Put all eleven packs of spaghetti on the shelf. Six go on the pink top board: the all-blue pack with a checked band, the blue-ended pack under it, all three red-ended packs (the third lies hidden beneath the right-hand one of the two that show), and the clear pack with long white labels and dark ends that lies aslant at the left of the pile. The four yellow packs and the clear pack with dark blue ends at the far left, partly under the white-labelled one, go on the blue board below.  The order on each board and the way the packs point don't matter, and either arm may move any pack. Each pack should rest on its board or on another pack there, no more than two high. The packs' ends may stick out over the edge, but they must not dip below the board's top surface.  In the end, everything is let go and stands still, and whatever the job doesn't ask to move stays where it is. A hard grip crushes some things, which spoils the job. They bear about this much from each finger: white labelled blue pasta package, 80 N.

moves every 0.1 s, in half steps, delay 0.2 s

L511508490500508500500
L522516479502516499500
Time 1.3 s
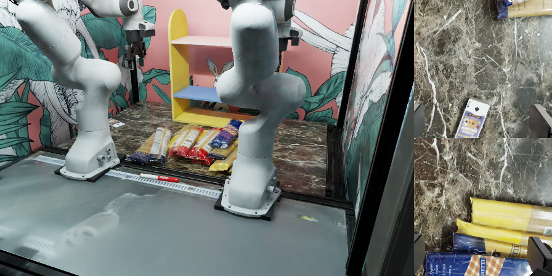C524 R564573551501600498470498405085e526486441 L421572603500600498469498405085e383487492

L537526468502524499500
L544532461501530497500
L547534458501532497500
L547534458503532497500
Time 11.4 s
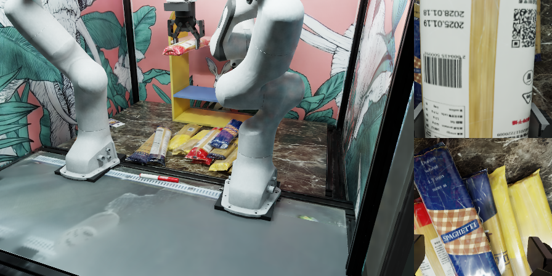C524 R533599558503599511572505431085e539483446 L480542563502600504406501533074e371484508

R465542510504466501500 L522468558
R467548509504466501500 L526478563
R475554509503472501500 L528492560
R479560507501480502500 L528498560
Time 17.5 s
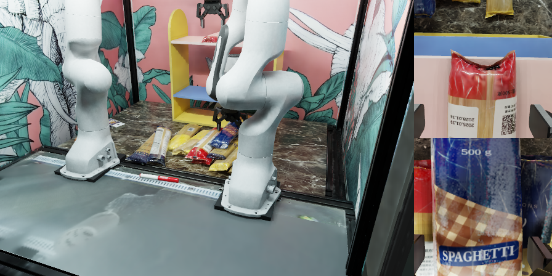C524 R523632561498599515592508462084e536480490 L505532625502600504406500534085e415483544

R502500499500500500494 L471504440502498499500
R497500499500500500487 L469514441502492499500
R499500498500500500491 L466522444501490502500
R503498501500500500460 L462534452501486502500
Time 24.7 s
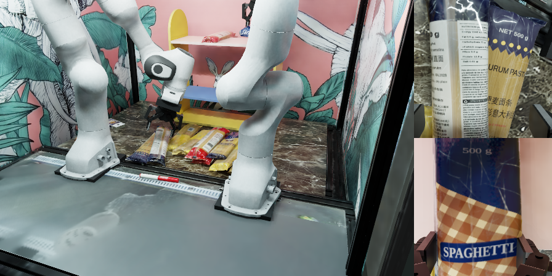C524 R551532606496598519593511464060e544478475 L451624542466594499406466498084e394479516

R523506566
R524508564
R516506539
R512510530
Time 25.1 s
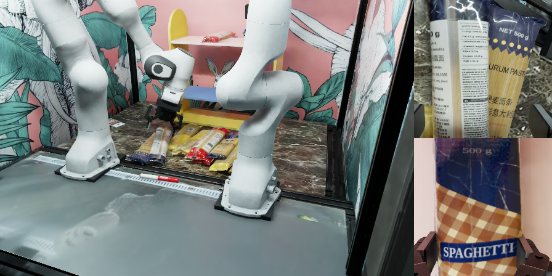C524 R556533619496598519593511464060e542479488 L451624542466594499406466498084e394479516

R512512528
R514512527
R511516526
R507514519
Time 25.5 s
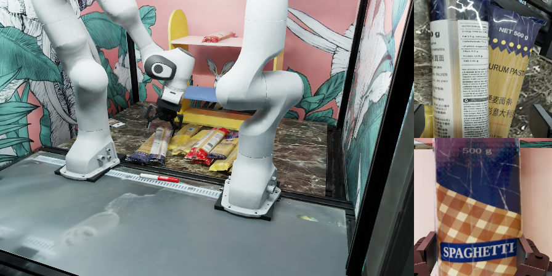C524 R558535625496598519593511464060e541481495 L452623542466594499406466499084e394479516

R507514521
R509512518
R507510514
R506508511
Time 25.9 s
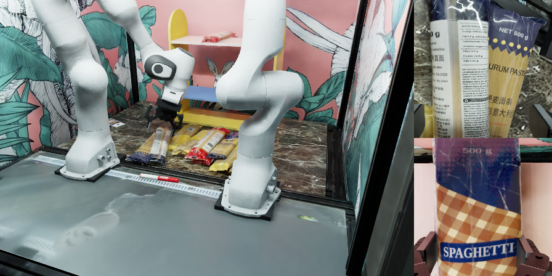C524 R559538629496598519593511464060e541482499 L452623542466594499406466499084e394479516

R507512513
R507514514
R507510513
R505504507502500499525
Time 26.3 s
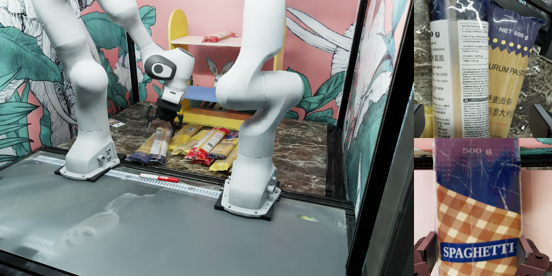C524 R560540631496598519593511464060e540482501 L452623542466594499406466499084e394479516

R503500503502500499525
R503500503502500499525
R503502501500500500518
R501508502497500499509
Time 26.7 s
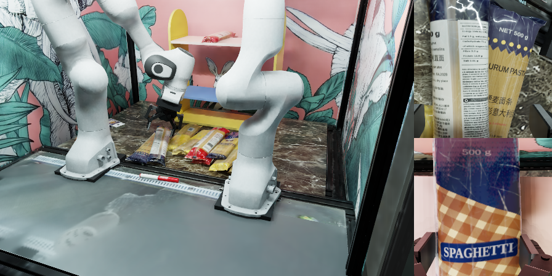C524 R560539632496598520593511465071e540483501 L452623542466594499406466499084e394479516

R501506502
hold
R503504501
R503504501
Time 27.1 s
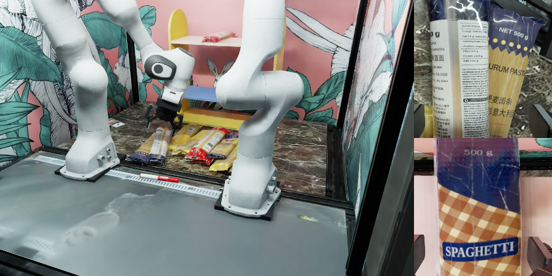C524 R560540632496598519593511465085e540483501 L452623542466594499406466499084e394479516

hold
hold
hold
hold
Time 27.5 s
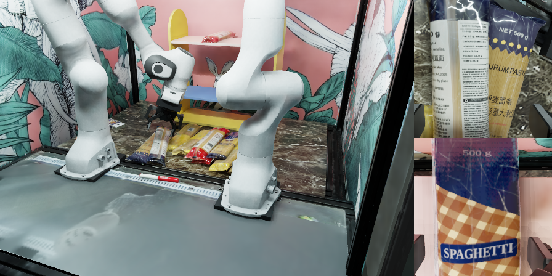C524 R561540632496598519593511465085e540483501 L452623542466594499406466499084e395479517

hold
R499486496 L500518500501500502500
R497472491 L500534500
R491452475 L503554501
R487444464 L501558504501502502500
R483460451 L501552502
R478480444 L503546501
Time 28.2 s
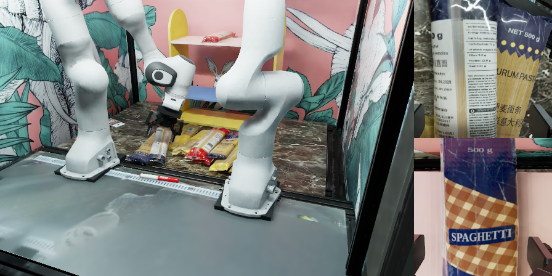C524 R560533629496598519593510465085e541482499 L451631542464593499407464499084e403479522

R476498438 L503534503
R476498438 L501528502
R476496436 L503514501
R476498438 L504508499
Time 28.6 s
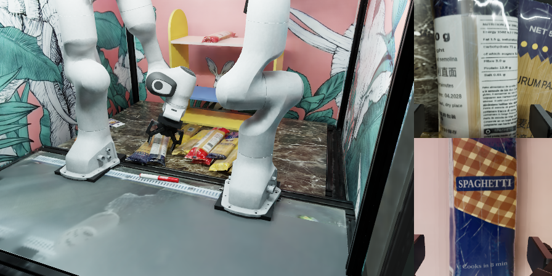C524 R555528618496598519593510465085e542479487 L451640542463593500407463499084e414481530

R474498439 L502500499499500498494
R477500440 L503498501499500498494
R476502438 L500498500499500498490
R478502438 L497500499500500500494
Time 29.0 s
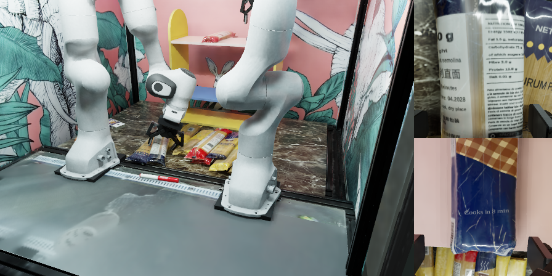C524 R550527605496598519593510465085e543478474 L452641542464593500407464499081e416482531

R478510438 L497500499500500500487
R479518440498498501500 L502498499500500500491
R480532443496496499500 L502498499500500500460
R484538448496496499500 L500498500500500500460
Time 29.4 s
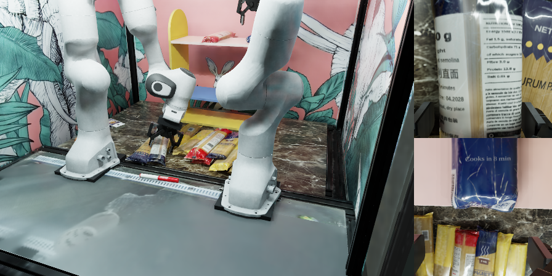C524 R546527594496598519593510465085e544479463 L451641542464593500407464499070e415482531

R487546456496496499500 L500498500500500500460
R488550460496496499500 L500498500500500500460
R490556465493494498500 L500484500
R492552471493494498500 L500474500
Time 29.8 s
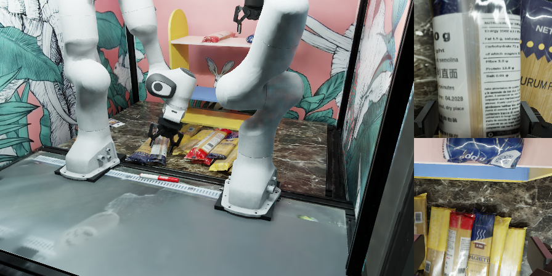C524 R542536582496599515594508467085e545481453 L452641542464593500407464499063e415481530

R497532484 L500476500
R499518490 L500474500
R499512490500498500500 L499470498
R499516490 L500464500
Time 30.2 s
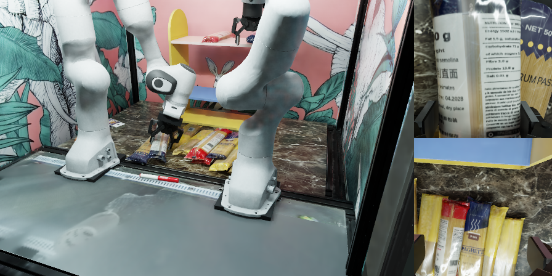C524 R541545577497599510595506470085e546482450 L452637542464593500407464499063e410480526

R498514494 L500470500
R499508496 L499486498
R499502496 L502488499
L502484499
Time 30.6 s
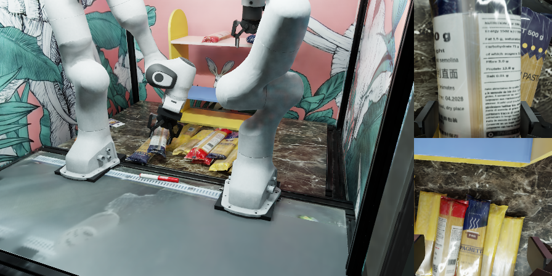C524 R541547576497599510595505470085e546483449 L451631542464593500407464499063e403479521

L503480501
L503482501
L502484499
L502488499
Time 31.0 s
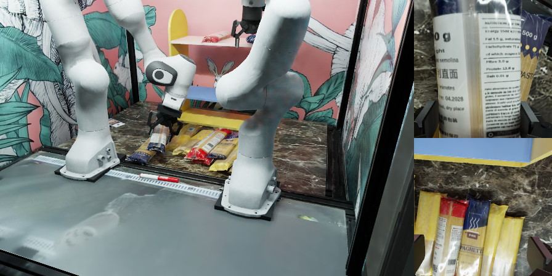C524 R541547576497599510595506471085e546483449 L452628542464593500407464499063e401479519

L502492499
hold
hold
hold
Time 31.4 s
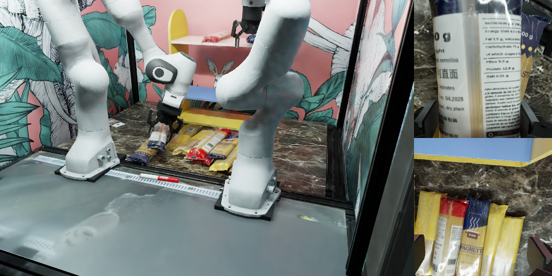C524 R541547575497599510595506471085e546483449 L452627542464593500407464499063e398479518

L501482504499502498490
L499466504500504494490
L499434509499506490490
L496418508498508488490
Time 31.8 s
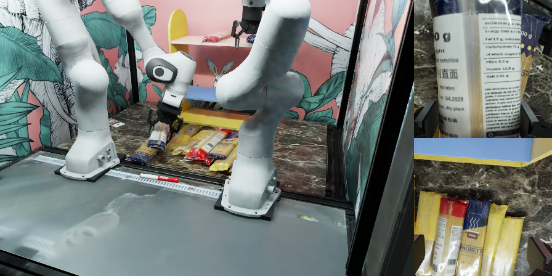C524 R541547575497599510595506471085e546483449 L452626542464593500407464500063e398479518

L497404510497510484490
L498400511497512484490
L493398511495512485490
L496398512495512485490
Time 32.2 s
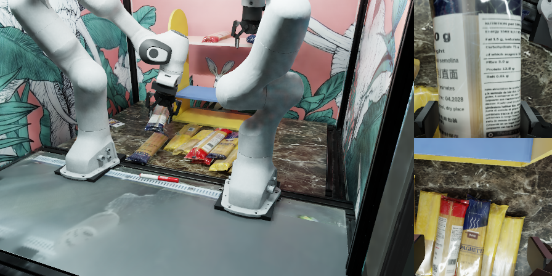C524 R541547575497599510595506470085e546483449 L452610544473596500404473506063e376483507

L498396513495512485490
L496398514495510487490
L496398514495510487490
L499396515495512485490
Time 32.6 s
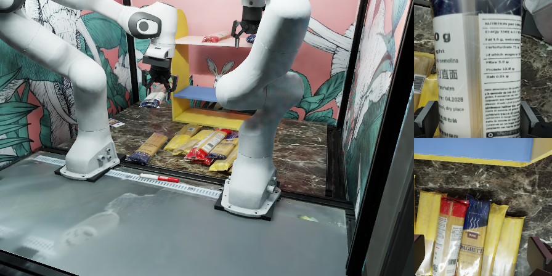C524 R541547575497599510595506471085e546483449 L452586546486599498402487517063e354494499

L499396515495512485490
L497396516495510487490
L499398515495510487490
L499396515493512487490
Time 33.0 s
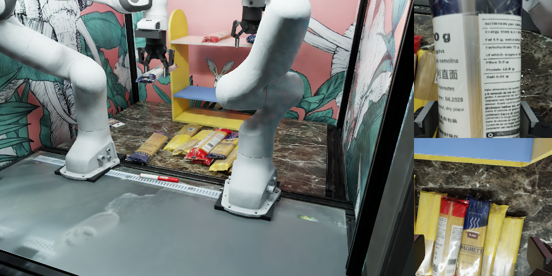C524 R541547575497599510595506471085e546483449 L452564549497600494403499526063e347500498

L500396519493512487490
L504398524493510487490
L513418538496508489490
L517436547497506491490
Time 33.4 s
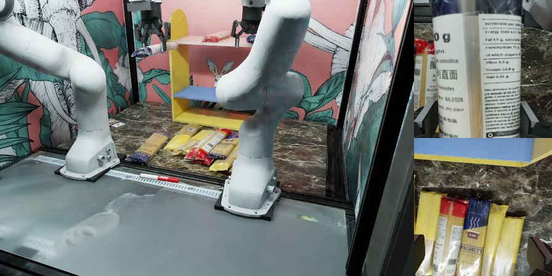C524 R541547575497599510595506471085e546483449 L451543552507599489407510534063e345500501

L522460558498504494490
L524470562
L525482565502502499490
L528490567504500499490
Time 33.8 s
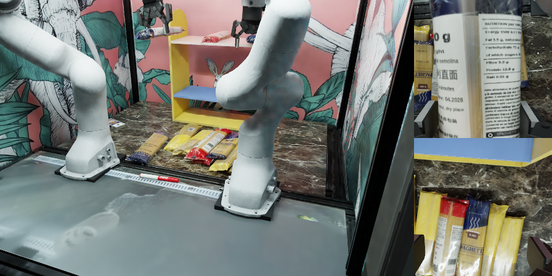C524 R541547575497599510595506471085e546483449 L454531561512598485409517538063e350495506

L526496567506500498490
L528498567
L528496568504498499490
L529496570
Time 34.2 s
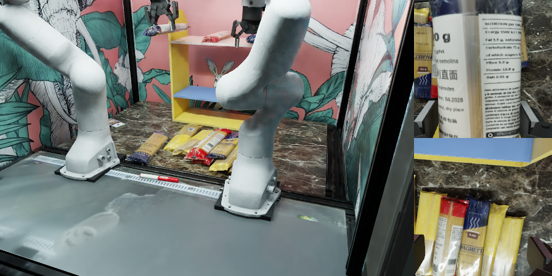C524 R541547575497599510595506471085e546483449 L458530573513598487409517539063e356490511

L526496569506500498490
L526496567
L526496567
L526498569504498499490
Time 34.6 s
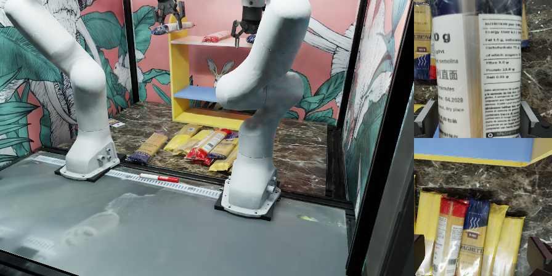C524 R541547575497599510595506471085e546483449 L464530588514598489409517539063e366484517

L530498568
L529496564504500499490
L528496567504500499490
L528496568
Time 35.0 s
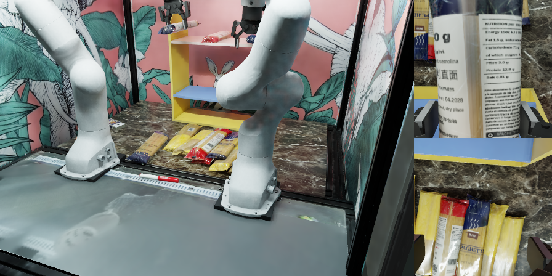C524 R541547575497599510595506471085e546483449 L469530601515598491409517538063e375481523

L528498567503498497490
L530496566
L530496568504500499490
L528496567504500499490
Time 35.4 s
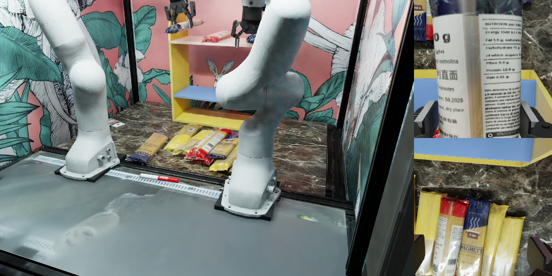C524 R541547575497599510595506471085e546483449 L474530615516598493409517538063e385479530

L528496568
L526496567504498499490
L526498569
L528498567504500499490
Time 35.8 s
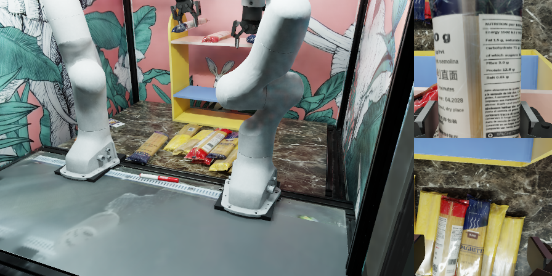C524 R541547575497599510595506471085e546483449 L480530628517598495409517538063e396480536

L525502565
L522506562503498497490
L515504537
L512508528
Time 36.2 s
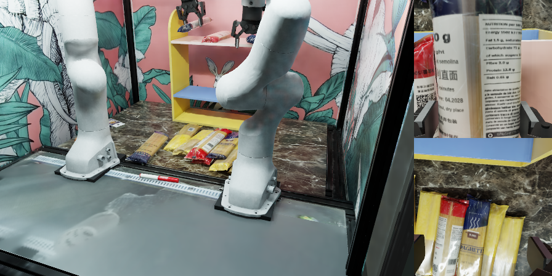C524 R541547575497599510595506471085e546483449 L484531641517598497409517538063e407482543

L511512526
L509512526
L510516524
L508512516
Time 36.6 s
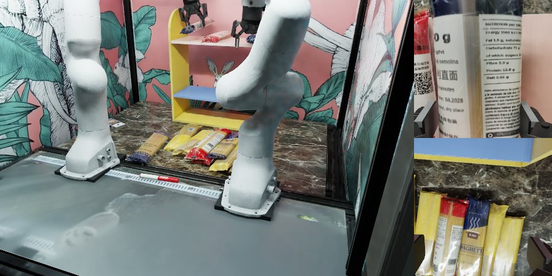C524 R541547575497599510595506471085e546483449 L487534647518598497409517538063e411483547

L507514519
L506512517
L507508513
L504506511
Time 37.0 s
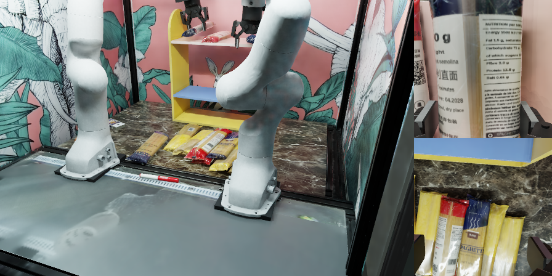C524 R541547575497599510595506471085e546483449 L488537650518598497409517538063e414485549

L503510514
L505512515
L507508513
L505500509502500499522
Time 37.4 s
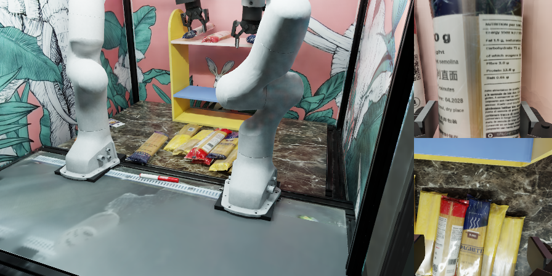C524 R541547575497599510595506471085e546483449 L488539651518598497409517538063e415485550

L502496506502500499522
L499496504502500499522
L499500503500500500516
L499506503501500502507
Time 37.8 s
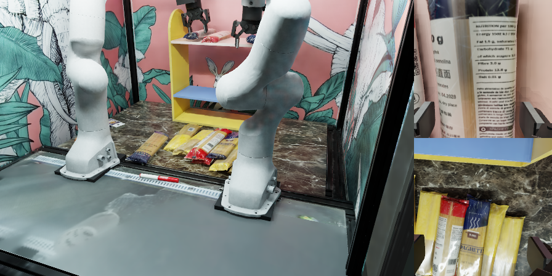C524 R541547575497599510595506471085e546483449 L489540652518598497409517538069e416486550

L501504504
hold
hold
hold
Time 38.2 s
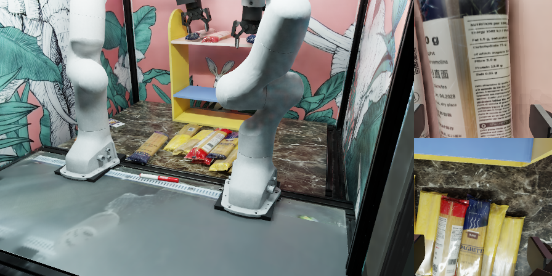C524 R541547575497599510595506471085e546483449 L489539652518598498409517539085e416486550

hold
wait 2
L498484494
L496468489
L489450474
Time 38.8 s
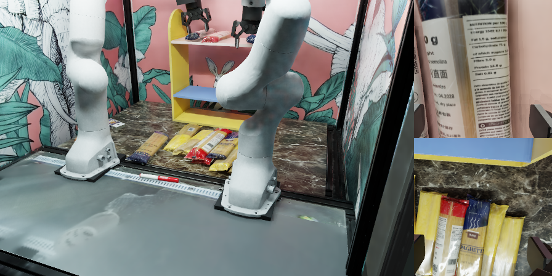C524 R541547575497599510595506471085e546483449 L489539653518598498409517539085e416485550

L485444463
L480462448
L477482440
L475500435
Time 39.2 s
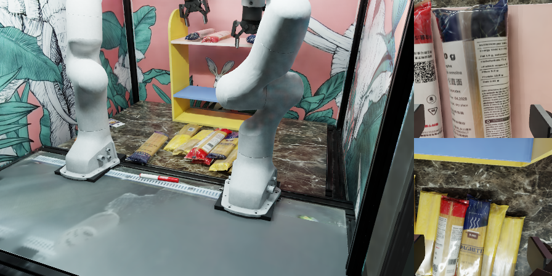C524 R541547575497599510595506471085e546483449 L487529647518598498409517539085e411484547

L476498436
L476496436
L476496436
L476502436500496500500
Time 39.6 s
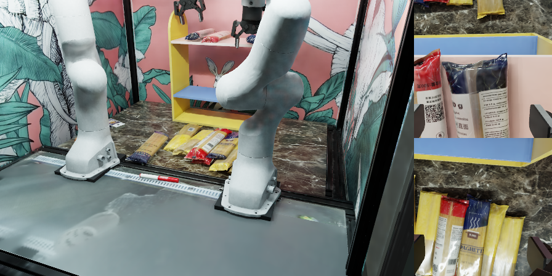C524 R541547575497599510595506471085e546483449 L482527634517598498409517539085e400480539

L476506436502492499500
L474516439502484499500
L475522441504478501500
L475532447505470502500
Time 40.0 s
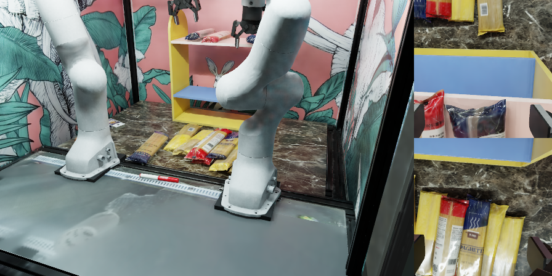C524 R541547575497599510595506471085e546483449 L477527620517598499407517534085e388479530

L479536452508466504500
L480540462506464504500
L482540468506464504500
L484540474506464504500
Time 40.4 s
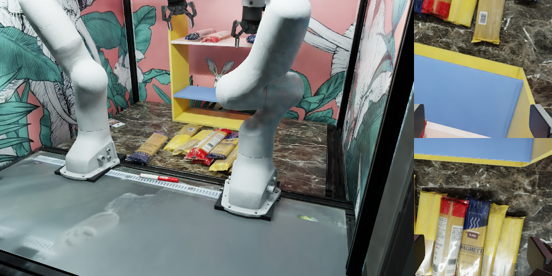C524 R541547575497599510595506471085e546483449 L471533610514599506402513512085e378481521

L485540476506464504500
L485540476506464504500
L485538476506464504500
L487538475504464505500
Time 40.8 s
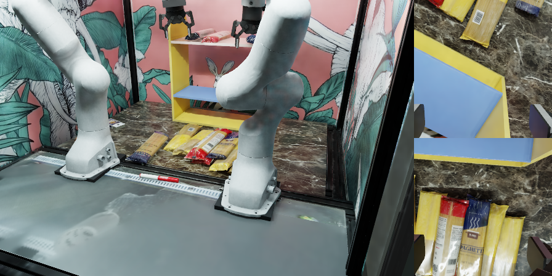C524 R541547575497599510595506471085e546483449 L468541604508599513402510485085e375482514

L485538476504464505500
L486538477504464505500
L485538476504464505500
L484538474502464506500
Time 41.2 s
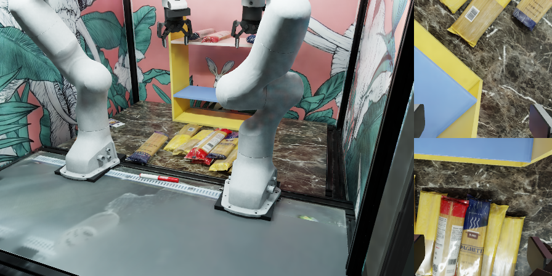C524 R541547575497599510595506471085e546483449 L465549599500599517409507459085e375483509

L485538476501464508500
L485538476501464508500
L487538475500464506500
L487538475500464506500
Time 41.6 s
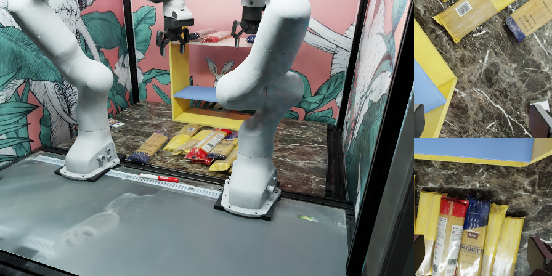C524 R541547575497599510595506471085e546483449 L462556593490598517424503436085e376483506

L487538475500464506500
L489538474498464507500
L489540474498464505500
L489538474498464505500
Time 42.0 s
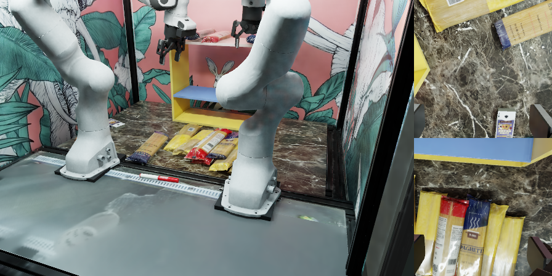C524 R541547575497599510595506471085e546483449 L459563589482597515441501419085e379483504

L488538472498464505500
L488538472496464506500
L489538474496464506500
L489538474495464504500
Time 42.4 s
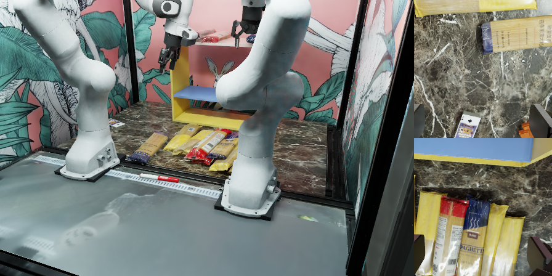C524 R541547575497599510595506471085e546483449 L456572582473596506469498405085e383482504

L488538472495464504500
L488538472495464504500
L488538472493462505500
L490538472493462505500
